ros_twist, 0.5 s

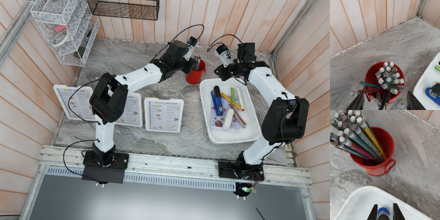R 434 -179 169, 52 43 -74, 63 -78 -1, 18. L 456 -47 208, 69 -54 -48, -61 -79 0, 49. Camera -188 38 921, 46 2 -89, 8 -100 2

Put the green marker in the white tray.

right_twist: {linear: {x: 0.000, y: 0.000, z: 0.000}, angular: {x: 0.00, y: 0.00, z: 0.00}}
right_gripper: {position: 0.018}
left_twist: {linear: {x: -0.001, y: -0.001, z: 0.000}, angular: {x: 0.00, y: 0.00, z: -0.01}}
left_gripper: {position: 0.051}
